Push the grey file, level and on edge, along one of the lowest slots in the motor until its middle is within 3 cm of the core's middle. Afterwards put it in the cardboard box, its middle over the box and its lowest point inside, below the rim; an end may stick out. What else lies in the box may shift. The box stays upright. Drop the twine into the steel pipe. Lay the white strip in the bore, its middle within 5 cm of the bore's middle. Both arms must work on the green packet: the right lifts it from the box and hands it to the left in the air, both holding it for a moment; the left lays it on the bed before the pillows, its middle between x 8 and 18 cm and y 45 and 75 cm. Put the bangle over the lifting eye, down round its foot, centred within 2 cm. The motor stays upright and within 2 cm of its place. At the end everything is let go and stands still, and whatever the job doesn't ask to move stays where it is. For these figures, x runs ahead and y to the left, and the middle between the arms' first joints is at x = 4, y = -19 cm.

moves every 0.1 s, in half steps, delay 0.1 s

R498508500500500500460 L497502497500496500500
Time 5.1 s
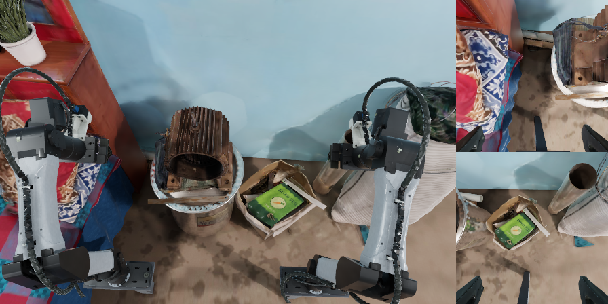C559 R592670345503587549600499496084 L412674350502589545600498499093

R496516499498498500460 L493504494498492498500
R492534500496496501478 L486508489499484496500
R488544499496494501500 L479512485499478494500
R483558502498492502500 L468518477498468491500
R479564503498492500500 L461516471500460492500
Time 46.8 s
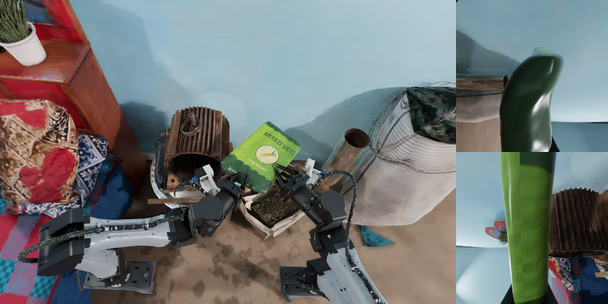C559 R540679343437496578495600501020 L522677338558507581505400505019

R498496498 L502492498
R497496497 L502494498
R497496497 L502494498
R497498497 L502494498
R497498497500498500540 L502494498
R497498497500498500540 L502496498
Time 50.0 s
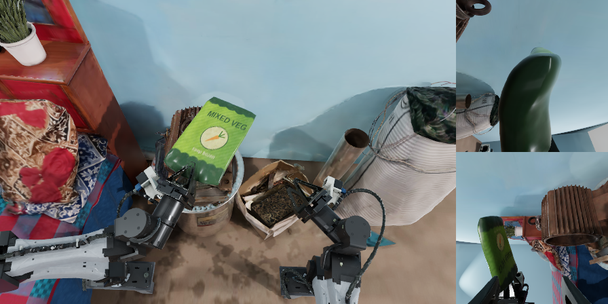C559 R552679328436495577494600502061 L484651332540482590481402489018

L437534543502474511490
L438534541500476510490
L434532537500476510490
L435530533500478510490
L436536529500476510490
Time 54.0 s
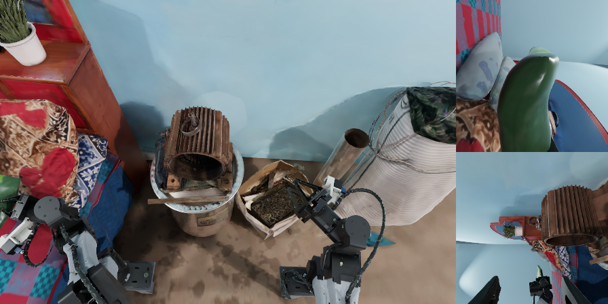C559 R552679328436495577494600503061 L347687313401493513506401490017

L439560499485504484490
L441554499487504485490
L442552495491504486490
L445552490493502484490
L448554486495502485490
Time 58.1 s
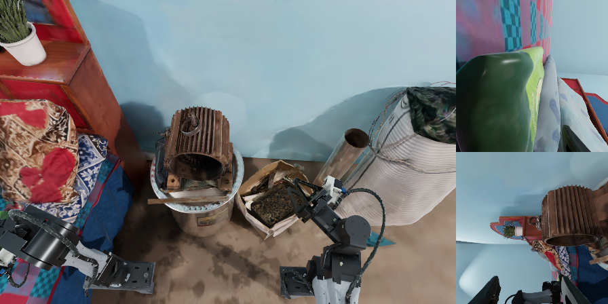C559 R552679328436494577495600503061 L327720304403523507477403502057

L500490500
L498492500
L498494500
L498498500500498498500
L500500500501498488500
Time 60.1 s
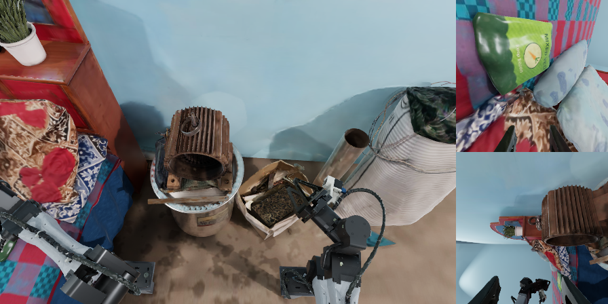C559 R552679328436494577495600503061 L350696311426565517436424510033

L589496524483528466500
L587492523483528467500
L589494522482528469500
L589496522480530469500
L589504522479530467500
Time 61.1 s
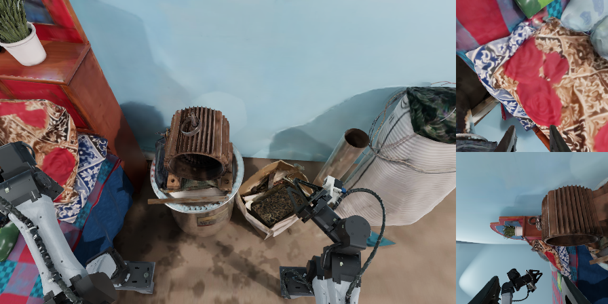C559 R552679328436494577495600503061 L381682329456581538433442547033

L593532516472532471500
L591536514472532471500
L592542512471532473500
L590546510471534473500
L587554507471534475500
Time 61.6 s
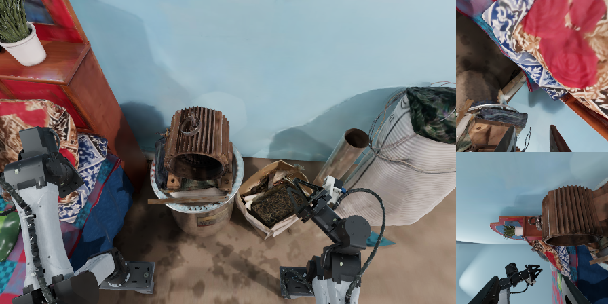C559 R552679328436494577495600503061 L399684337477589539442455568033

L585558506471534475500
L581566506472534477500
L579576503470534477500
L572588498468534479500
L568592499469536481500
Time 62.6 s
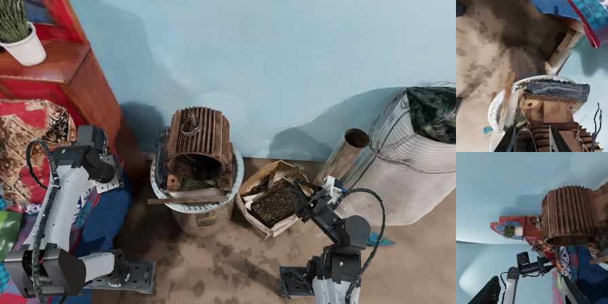C559 R552679328436494577495600503061 L425708343512597522470482594033

L544604487476532487500
L536600485476528487500
L531590482478526489500
L525578481479522491500
L517556477483516494500
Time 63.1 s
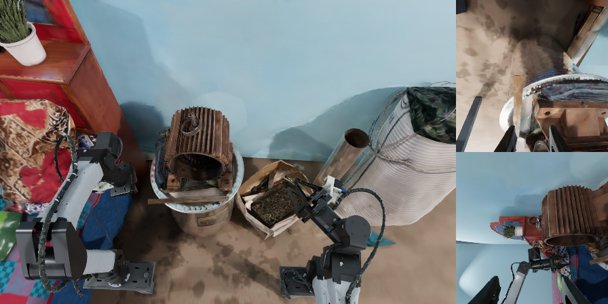C559 R552679328436494577495600503061 L432723345521597514485489598033

L514552474483514494500
L512550472480512496500
L513554468479512495500
L512552466478510497500
L510546463478508497500
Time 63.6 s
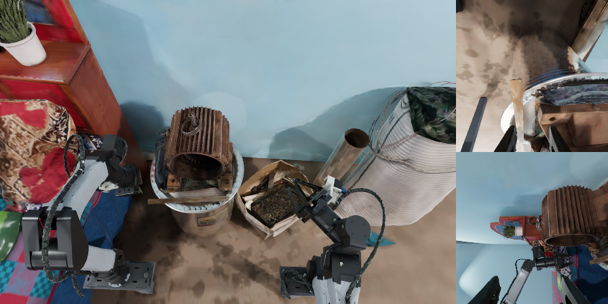C559 R552679328436494577495600503061 L433728346524596512491490599033

L510544463478508497500
L508546463478508497500
L509546461478508497500
L507540461478508497500
L507534461478506497500
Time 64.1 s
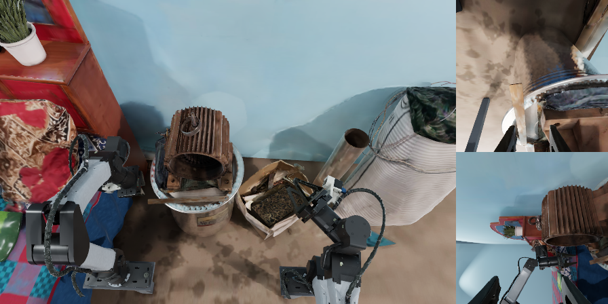C559 R552679328436494577495600503061 L434731346525596510493491599033

L505530460480504500500
L503528460480504500500
L503528458480504500500
L503528458478504499500
L502522462480502500500
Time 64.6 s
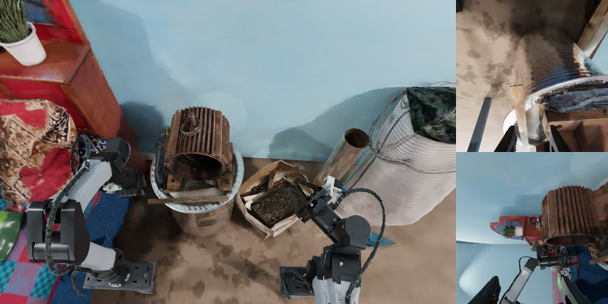C559 R552679328436494577495600503061 L435733345526596508495494600033

L502514472485502501500
L502504482492500500500
L500502490
hold
hold
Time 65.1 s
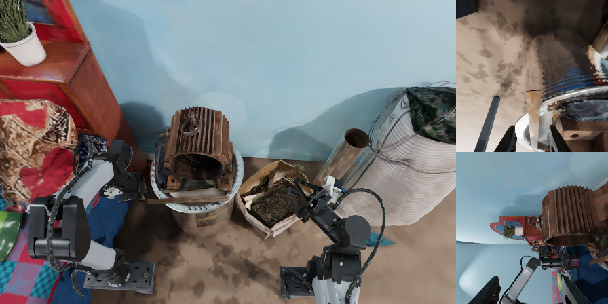C559 R552679328436494577495600503061 L435735341526597501496500600033

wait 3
L501506504
L503514505
L507530506
L510544510
L513552515
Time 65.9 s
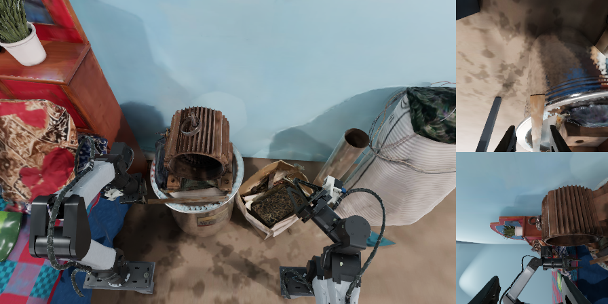C559 R552679328436494577495600503061 L436739339526597498496503600033

L516554520
L514546521508498500500
L511536523508498500500
L507524524508496500500
L507516522508498500500
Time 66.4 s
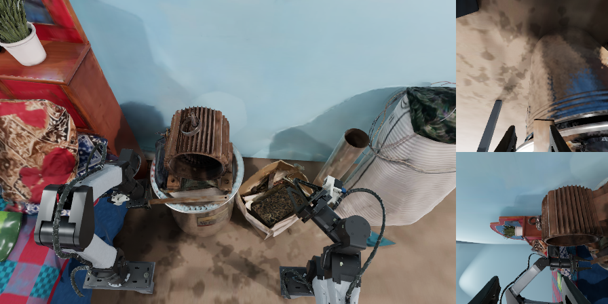C559 R552679328436494577495600503061 L438748340526597498496503600033

L505510515506498499477
L503506513504498501477
L502506509502498500487
L503504507
L503504507
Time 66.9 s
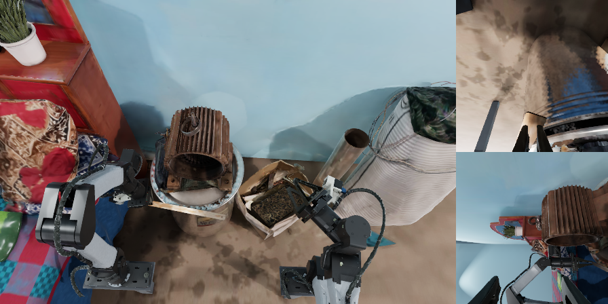C559 R552679328436494577495600503061 L438749341526597500496501600009

L501502506
L501500506
R495502497501498496475 L499494504
R489504493502496492475 L498488502
R478506487503490484486 L498474500502500500500
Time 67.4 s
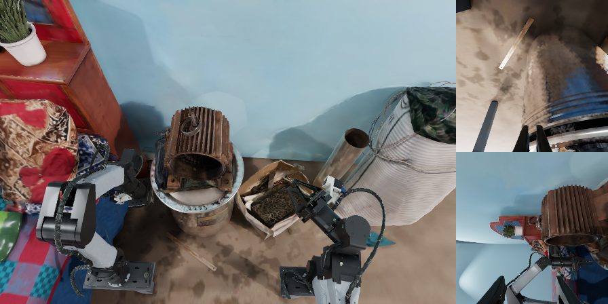C559 R550679327434496575496600503036 L439749341526597500496501600009

R471508483505486477500 L500462498
R462510477507480469500 L503442497509504498500
R455518474508478463500 L508428500515506495500
R454526469509476461500 L515424497525512491500
R456530470509476459500 L522426493527516488500
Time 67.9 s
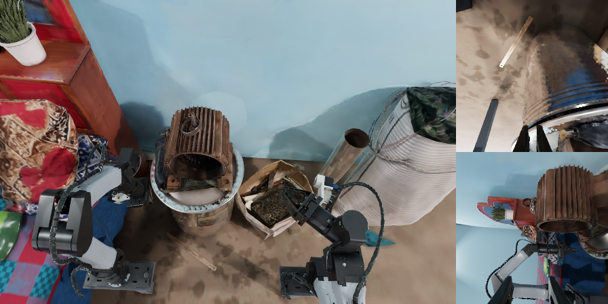C559 R541680321422504562513599510036 L440740341528596507497494600009

R463532473511476457500 L527432488532520485500
R465532474511476457500 L531440480533524483500
R468532470513474458500 L531444478535526481500
R469532466515474460500 L534442483537528482500
R472530467519472461500 L536442487541528480500
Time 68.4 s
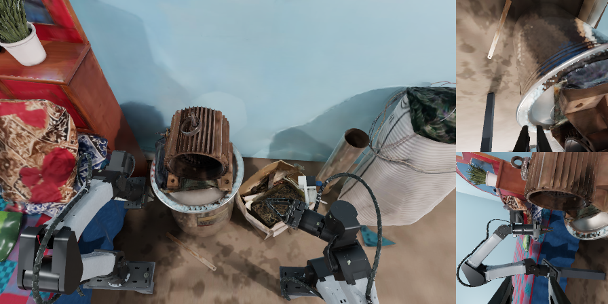C559 R532683314413519546532592523036 L445729337538590522507474596009

R472530467518470463500 L538442488541528480500
R477528466520470464500 L537440490543528481500
R477526464520468466500 L539438492545528481500
R483524466521470468500 L536440496543526481500
R488522471518472473500 L533444497541524482500
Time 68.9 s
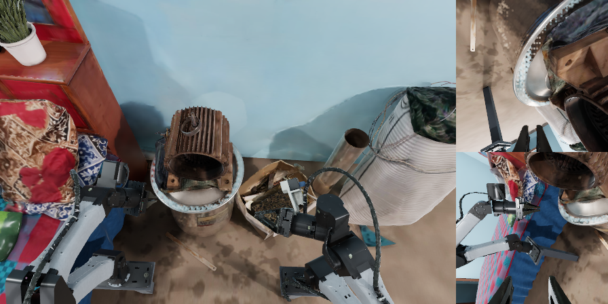C559 R527686308410531530542582540036 L450721334550580534515454587009

R493522476515476477500 L529450500536522485500
R498516483512486484500 L522462503527518490500
R498512483509486488500 L520466504525516491500
R497508485508488490500 L518468504525514491500
R497506487508488490500 L516466503526512492500
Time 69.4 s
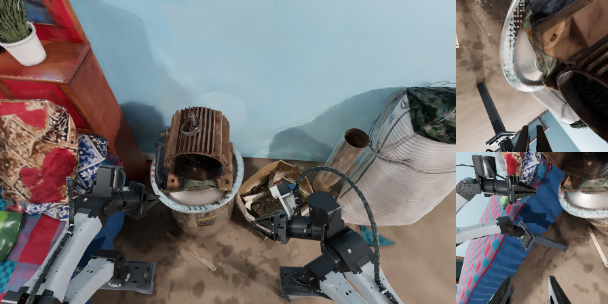C559 R525688304410538521544573552036 L454716333558572538518443580009

R497508487507488489500 L516464503526512492500
R499508487507488489500 L518464504526512492500
R499508487507488489500 L518464504526514492500
R500508490506492491500 L515470505522512493500
R501506494503496495500 L511474507519510496500
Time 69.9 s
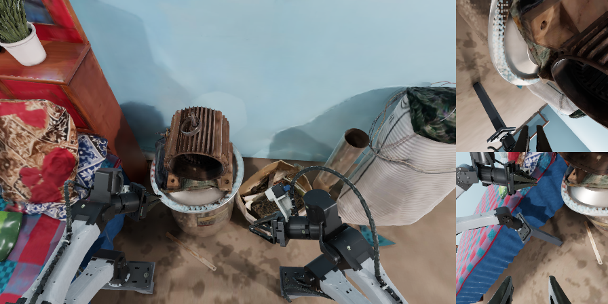C559 R524689302411542516543569558036 L455713332562567541519436575009

R502506498 L508478508517508498500
R502504498 L507480508515506497500
L507480508515506497500
L507480508515506497500
L505482507513504499500
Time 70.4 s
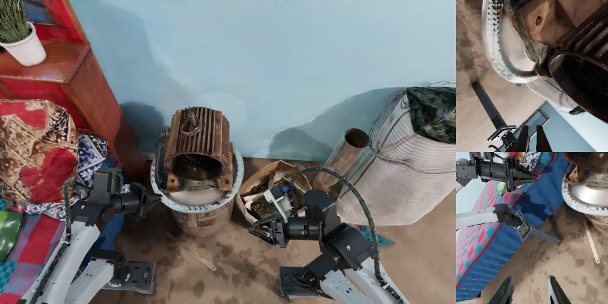C559 R524690302411543516543568559036 L456712333563565542520434572009

L503488505509502498500
L502494502
hold
hold
hold
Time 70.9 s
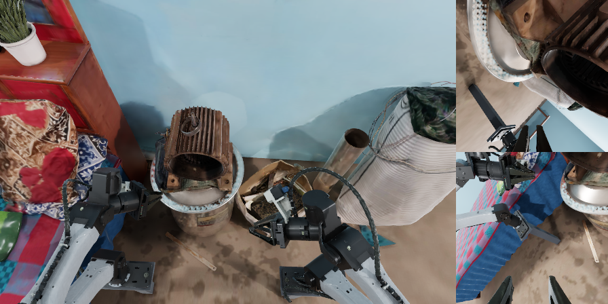C559 R524690302411543516544568558036 L456710334564563544520431569009

hold
L502506498495500503527
L505512497493502503527
L512524492486502507515
L514532491481500510500
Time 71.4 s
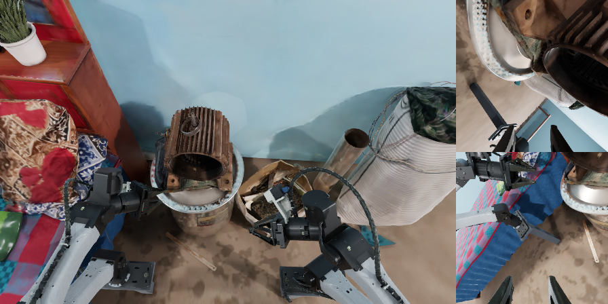C559 R524690301411543516544568558036 L459712332565564540523433571035

L521546486474500517500
L520556486469498522500
L521566480465496527500
L521568478464496533500
L520568474467496538500
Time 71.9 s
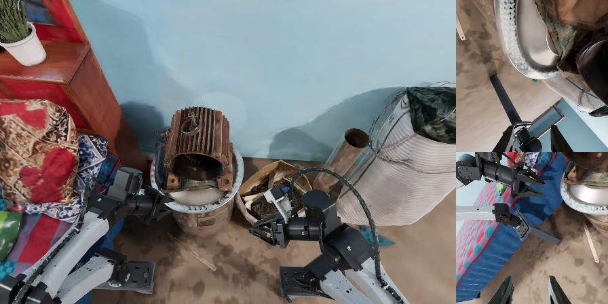C559 R524690301411543516544568558036 L466725325558579519537453580035

L516568473470494543500
L512566472476494546500
L509564469479494547500
L501564467485496550500
L498564465490496553500
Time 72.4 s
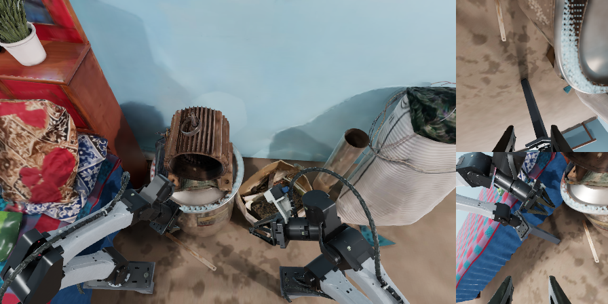C559 R524690301411543516544568558036 L471739315536593500553479582035

L493564468495496552500
L490564471498496553500
L486566480504496546500
L488566487507496541500
L487572495509496533500
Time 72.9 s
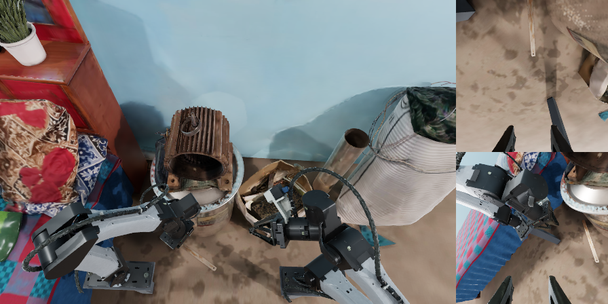C559 R524690301411543516544568558036 L472752307513599496561496579035

L484578498508494526500
L483584502508494520500
L483588504507492516500
L488590510508494512500
L492592510508494508500
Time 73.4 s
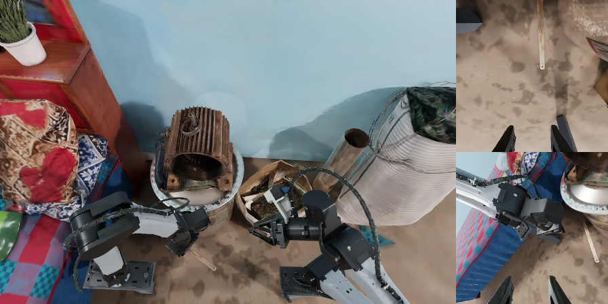C559 R524690301411543516544568558036 L471770305503600496561501579035

L493592511509496506500
L493592511507496504500
L495592511507496504500
L495592511507496504500
L495592511507496506500
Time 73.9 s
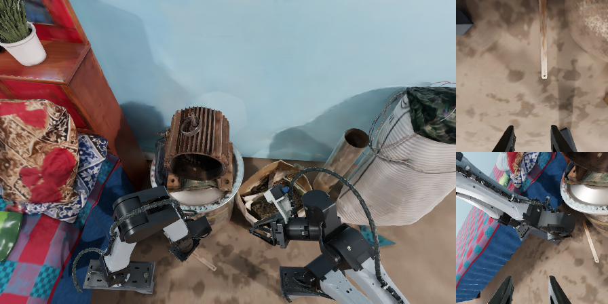C559 R524690301411543516544568558036 L471786305502600497561501579035

L499590514507494504500
L506590518507494504500
L504590517507494504500
L502590517507494506500
L498590516507494508500
